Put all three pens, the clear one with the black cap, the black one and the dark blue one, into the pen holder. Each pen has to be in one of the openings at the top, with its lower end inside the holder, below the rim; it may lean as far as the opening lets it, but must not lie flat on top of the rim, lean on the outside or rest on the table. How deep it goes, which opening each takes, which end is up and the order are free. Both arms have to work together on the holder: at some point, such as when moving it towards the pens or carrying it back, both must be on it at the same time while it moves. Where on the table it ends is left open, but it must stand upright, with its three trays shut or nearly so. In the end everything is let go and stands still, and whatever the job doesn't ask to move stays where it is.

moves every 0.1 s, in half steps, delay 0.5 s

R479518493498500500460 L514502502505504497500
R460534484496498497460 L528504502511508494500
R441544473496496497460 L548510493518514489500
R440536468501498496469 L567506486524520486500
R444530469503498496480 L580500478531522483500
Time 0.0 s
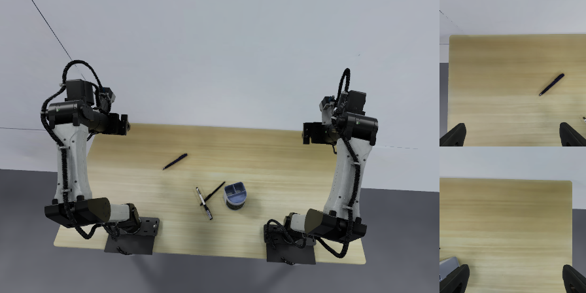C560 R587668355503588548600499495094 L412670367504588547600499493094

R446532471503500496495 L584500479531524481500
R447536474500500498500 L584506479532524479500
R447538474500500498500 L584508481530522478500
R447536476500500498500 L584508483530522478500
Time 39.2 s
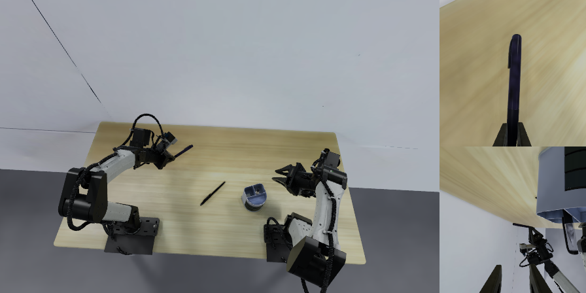C560 R555703333434562543453510413028 L455729366558576530566478428010

L578448480439470489491
L578448478441470491491
L577450471440470493491
L576450467440470497491
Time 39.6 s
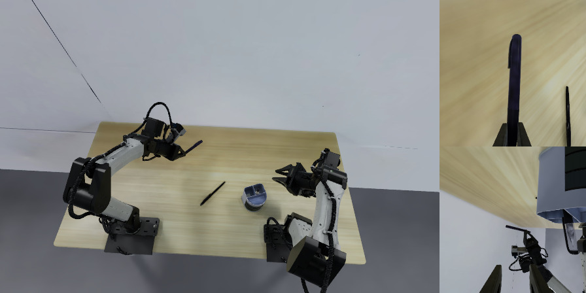C560 R555703333434562543453510413028 L467722367562576518570456443010

L575450463439470499491
L573450461439470501491
L570452454441470505491
L568454450440472507491
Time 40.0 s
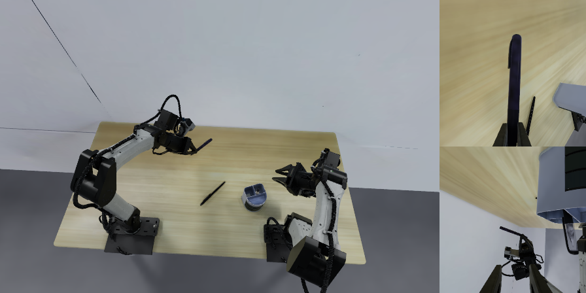C560 R555703333434562543453510413028 L480716366565575507572441464010

L567456446440472509491
L563456445440472511491
L560458440441472515491
L558458436443472515491
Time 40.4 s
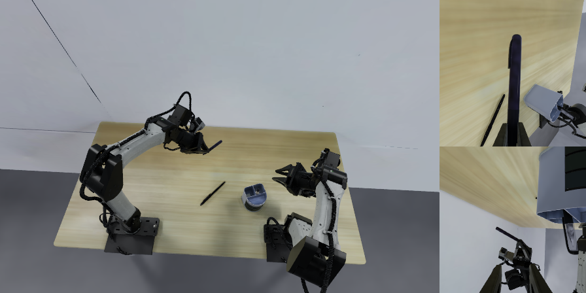C560 R555703333434562543453510413028 L493709362566575496574434487010

L555460432442472519491
L553460429442472521491
L550462427444472524491
L546464424445472526491
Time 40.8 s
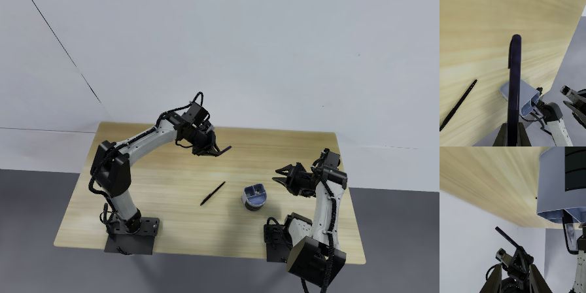C560 R555703333434562543453510413028 L505704356566574485575435511010

L543464420447474528491
L541464419447474528491
L534468422451476529491
L528472425455478529491
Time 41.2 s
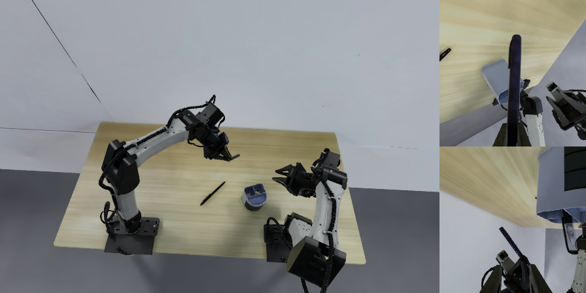C560 R555703333434562543453510413028 L516698347563573474577445532010

L512480447466482523491
L507482453470484522491
L507482457475486520491
L507482465479490517491
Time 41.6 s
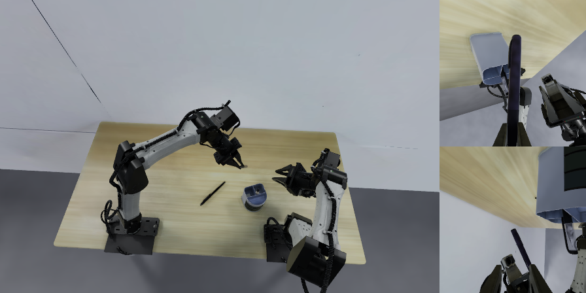C560 R555703333434562543453510413028 L525693336560572465577460549010

L508484461481492515491
L504488462481492515491
L501488470484492514491
L502488472484492512491
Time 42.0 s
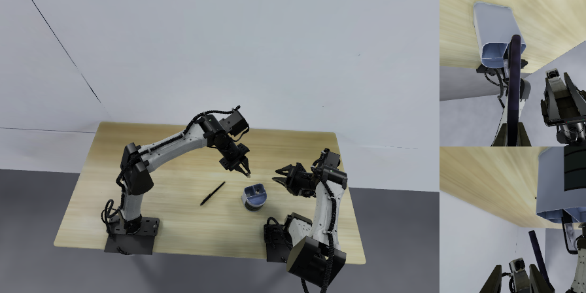C560 R555703333434562543453510413028 L529691329557571459577473558010

L502488474486494512491
L504490476486494510491
L504492476489494508491
L499496478489494508491
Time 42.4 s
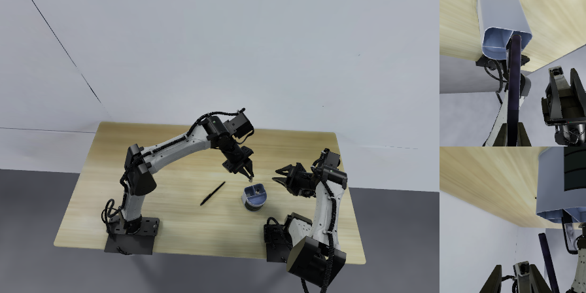C560 R555703333434562543453510413028 L531690325555571456576479562010

L499502480491496507491
L495506483491496507491
L492508487493496505491
L496498489
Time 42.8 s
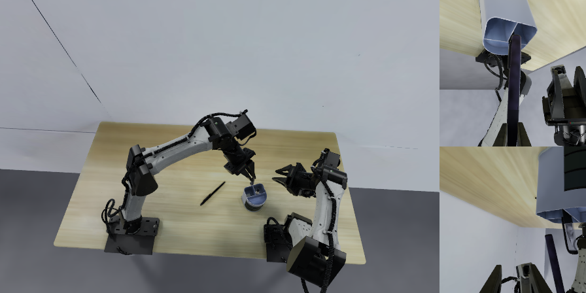C560 R555703333434562543453510413028 L532689323554571455575483564010

L499486492
L501476492
L499476492
L499476492
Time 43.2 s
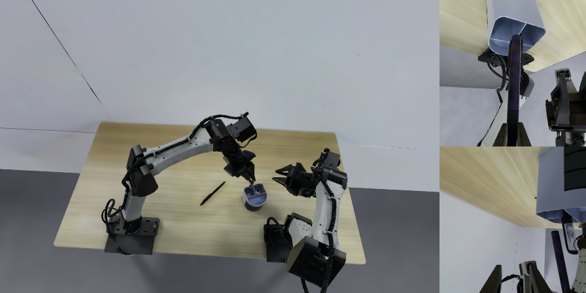C560 R555703333434562543453510413028 L532691321553571453575487565010

L500476490
L497476491
L499478492
L499478494
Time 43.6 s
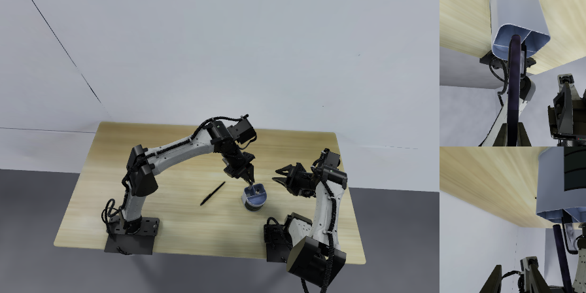C560 R555703333434562543453510413028 L532693321552571453575489565010

L499482496
L498488498
L500494500
hold
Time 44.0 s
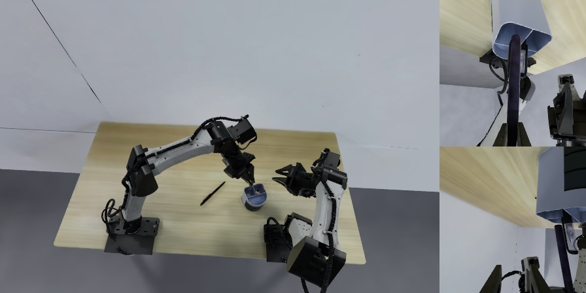C560 R555703333434562543453510413028 L532693321552571453574490566010

hold
hold
L508510501498498502491
L514520502493496503491
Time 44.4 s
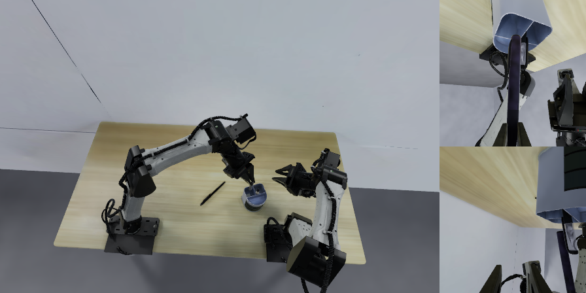C560 R555703333434562543453510413028 L532691320553570453574489567010

L514526502496496499491
L514532502498498498491
L508546503500498498491
L504546503501500496491
L501550504
L503548505
L503548507500500498491
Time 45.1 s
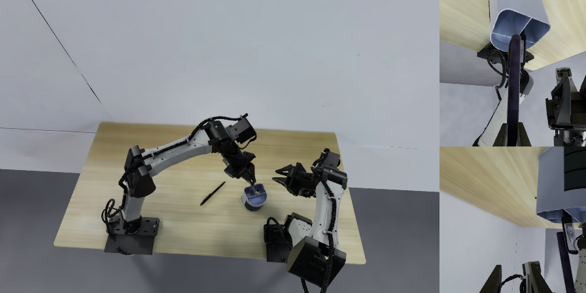C560 R555703333434562543453510413028 L533691320554570453573489568010

L503548507
L501546506500500500491
L499552506499500504491
L499548508
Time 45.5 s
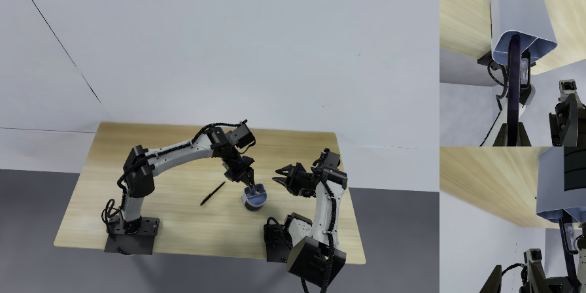C560 R555703333434562543453510413028 L533699320554569453573490568010

L499550508497498504491
L499556508497498506491
L499556506497500508491
L501548506497500508491
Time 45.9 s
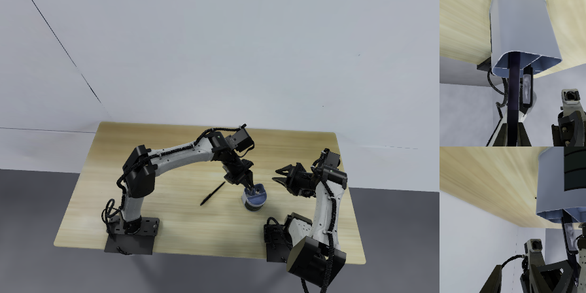C560 R555703333434562543453510413028 L533704320554569452573489568010

L497554506497500508491
L495560503496500510491
L493562503494500511491
L493556503494500511491
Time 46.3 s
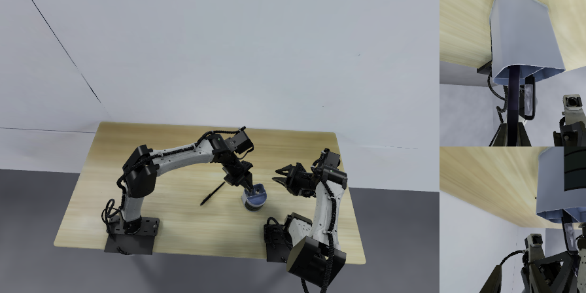C560 R555703333434562543453510413028 L533707320555569453573489568010

L495552505496500512491
L496550499496500510519
L496546497496500510519
L496540497496500510515
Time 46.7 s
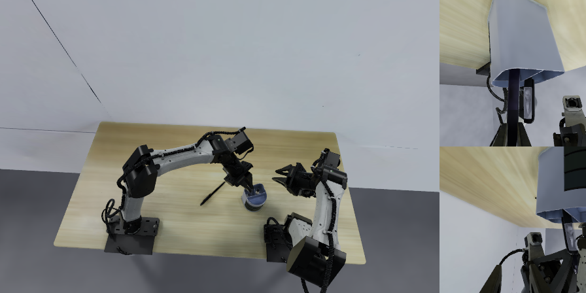C560 R555703333434562543453510413028 L533708320555569453573488568010

L498532502497498508500
L498532502497498508500
L498532502497500508500
L498532502497500508500
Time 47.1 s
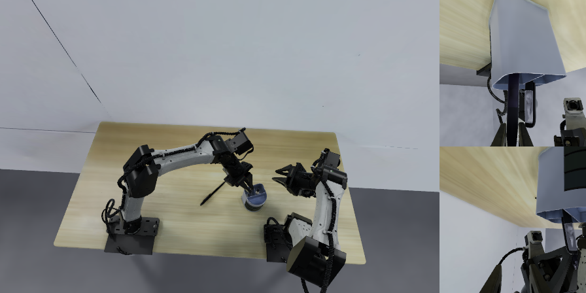C560 R555703333434562543453510413028 L533709320555569452573489568020

L496532501497500508500
L496528501497498508500
L496518501
L498510502
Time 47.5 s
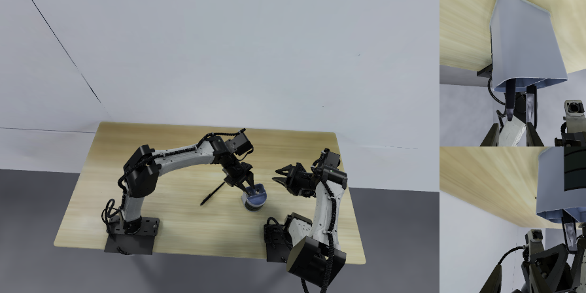C560 R555703333434562543453510413028 L533710320554569452573489568027

L500504502
hold
hold
L484466510502502498500
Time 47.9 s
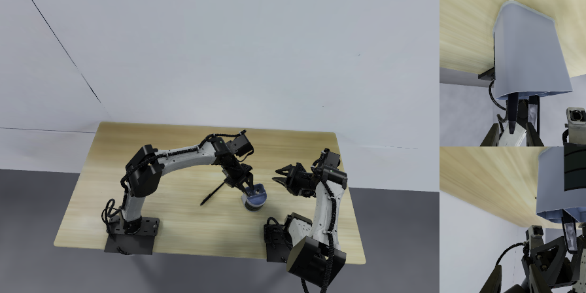C560 R555703333434562543453510413028 L532713320553570451573492568027

L471430520505502497500
L459420532513506496500
L451414541521510495500
L444440522533520497507
L441468501542530501507
L440480493551536500500
L442490493555538500500
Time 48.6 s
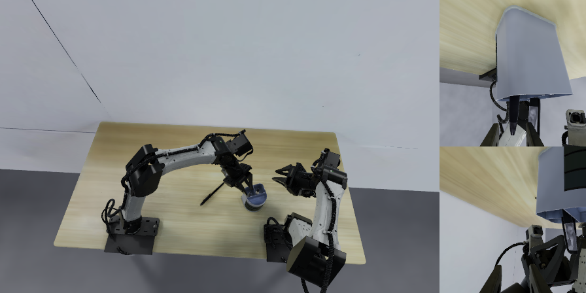C560 R555703333434562543453510413028 L531712321552570452573493568027

L446494496559538499500
L453492503559538497500
L454490507561538495500
L458490512561538495500
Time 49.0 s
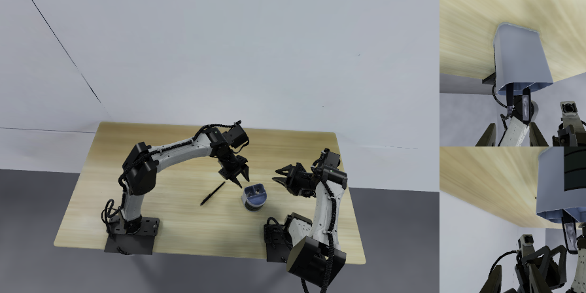C560 R555703333434562543453510413028 L527709326550575457577485562034

L459490514564538494500
L465486517564538492500
L469484519566538490500
L470484522566536490500
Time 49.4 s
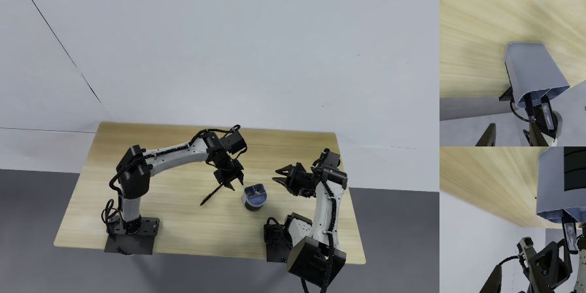C560 R555703333434562543453510413028 L520712325542584466586475544034

L472482522566536490500
L474482524564536490500
L478480527564536490500
L480480527564536490500
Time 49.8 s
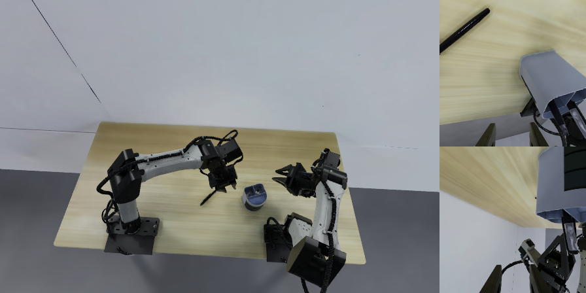C560 R555703333434562543453510413028 L513716324535591479593469522034

L480480525566536490500
L482478526566536490500
L482476526566536490500
L486474528567534488500
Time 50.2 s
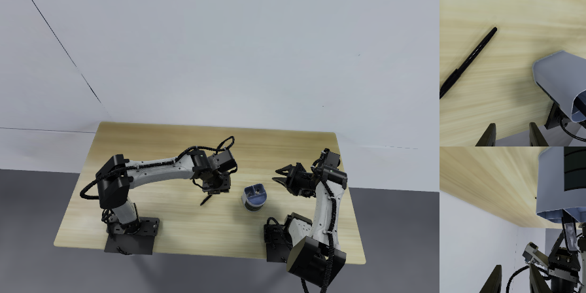C560 R555703333434562543453510413028 L507720323533594495594467498034

L486474528567534488500
L488472528567532488500
L488470528565532488500
L488470526565532488500
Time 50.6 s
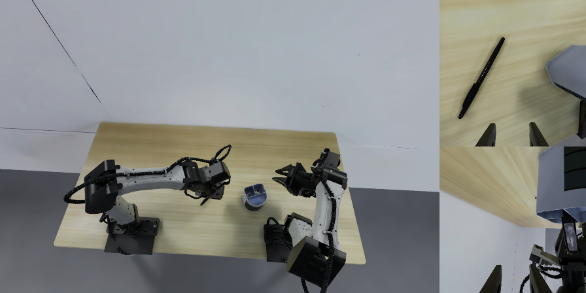C560 R555703333434562543453510413028 L501724322533594511592471474034

L488470524561530487500
L490470523558528489500
L497470522549522487500
L501474520542518488500
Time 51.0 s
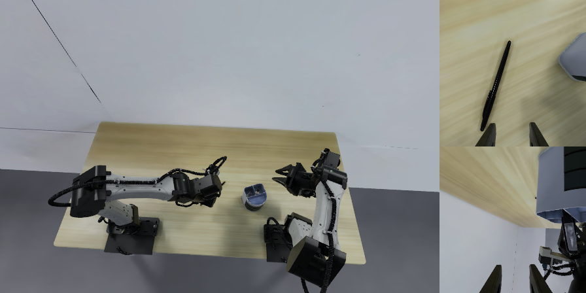C560 R555703333434562543453510413028 L495728322536590526586480452034

L507474519532512487500
L509476518528508488500
L511476518522504487500
L514476516520504489500
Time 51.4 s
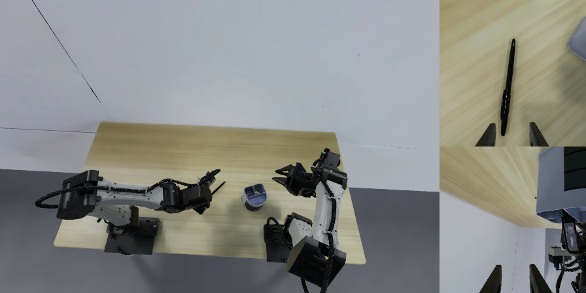C560 R555703333434562543453510413028 L490731322540583538576492436034

L512478516518502489500
L512480516516502490500
L508484515515500492500
L508486515513500494500
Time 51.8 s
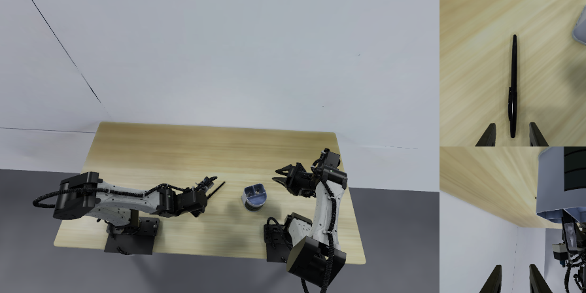C560 R555703333434562543453510413028 L487734322542580542572498430034

L508484515513500496500
L508482515513500496500
L510480516513500494500
L510478516513500494500
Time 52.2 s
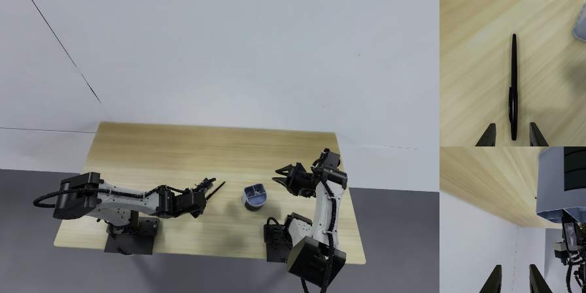C560 R555703333434562543453510413028 L487736322544579543571499429034

L508478515513500494500
L508480515513500496500
L506480513511500496500
L507484509509498495500
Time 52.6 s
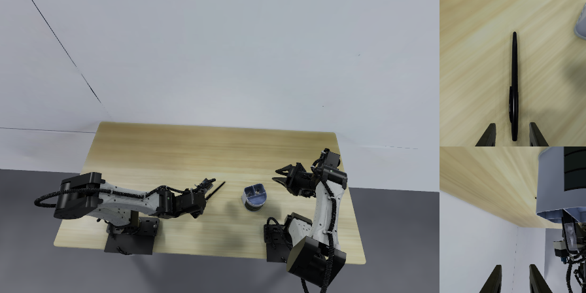C560 R555703333434562543453510413028 L487737322544579543571499429034

L505486507505498497500
L504488503
L504490499
L504492499
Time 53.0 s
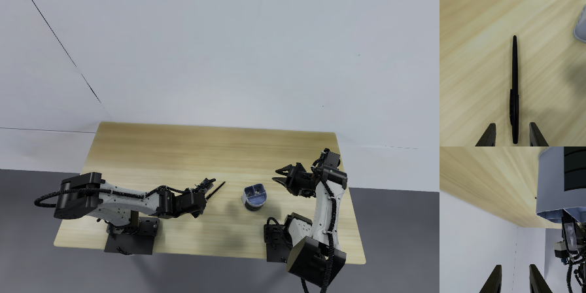C560 R555703333434562543453510413028 L488736322545578544570500429034

L504492499
L504496499
L502496498
L502496498
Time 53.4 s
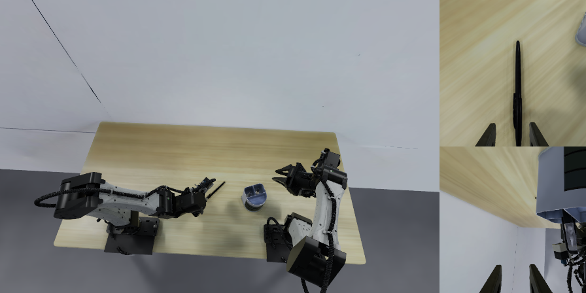C560 R555703333434562543453510413028 L488735324544576547571502430034

L502496498
hold
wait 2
L498504498
L498504498
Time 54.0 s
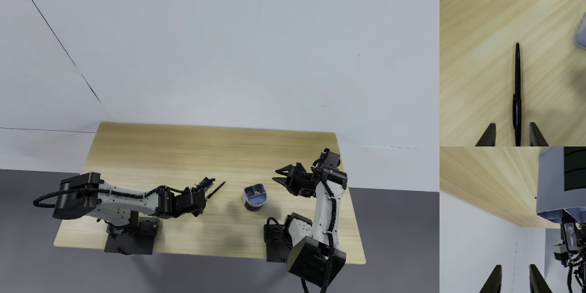C560 R555703333434562543453510413028 L488734324545576547571502430034

L496504499
L496504499
L496504499
hold
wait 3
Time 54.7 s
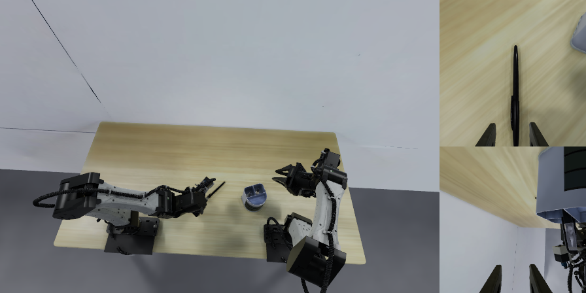C560 R555703333434562543453510413028 L489734324546575547571501429034

L509514497501502496500
L519526497499504494500
L519546495499504494500
L515564492499504496500
L505564493498504498500
L503552492498504498500
L503536494499504496500
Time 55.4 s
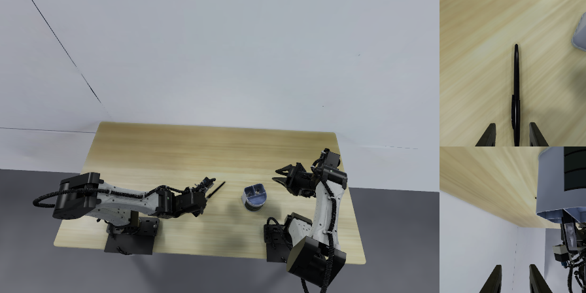C560 R555703333434562543453510413028 L489734324546575547571501429034

L499530496500502500500
L497524495500502500495
L493522495500502502495
L492516497500502500492
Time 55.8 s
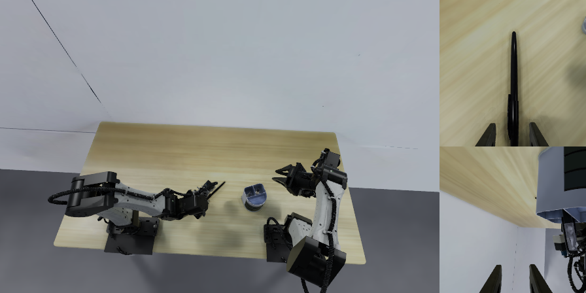C560 R555703333434562543453510413028 L489742323544577546570502429034

L492510501502500498495
L492512501502500500493
L492512501502500500495
L492512501502500500477
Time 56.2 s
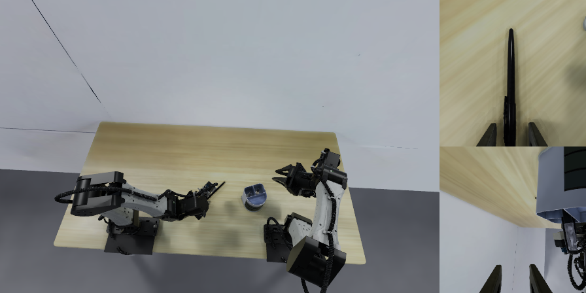C560 R555703333434562543453510413028 L490744323546576546570501429031

L492512499502500500479
L492512499502502500490
L492512499502502500490
L482496497499502508490
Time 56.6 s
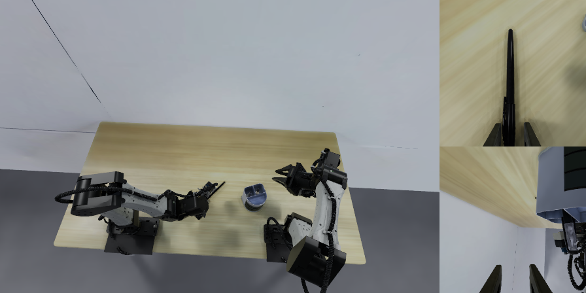C560 R555703333434562543453510413028 L490744323546576546570501429022

L473480492495502517490
L473454494487494518490
L482430497480486513490
L501420496469476507490
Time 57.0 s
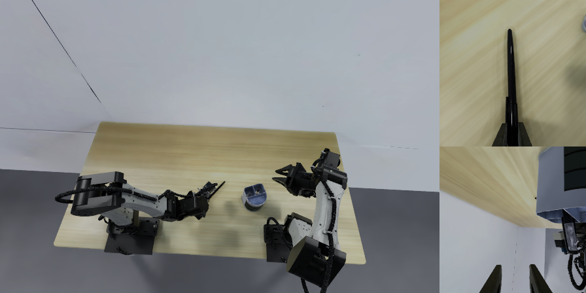C560 R555703333434562543453510413028 L490744323547575546570500429011

L499430492460470510490
L502436490452464511490
L504436486448462512490
L508440487446462512490
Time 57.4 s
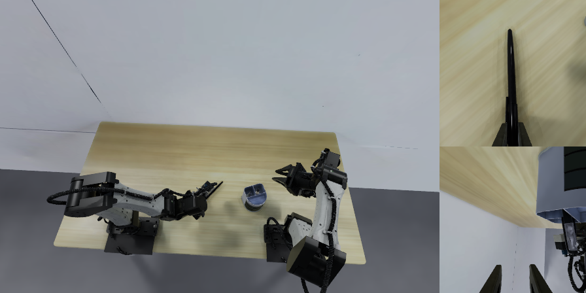C560 R555703333434562543453510413028 L488740323544578545570502429011

L506446485445462514490
L505450483445462514490
L507450481445462514490
L509452481444462511490
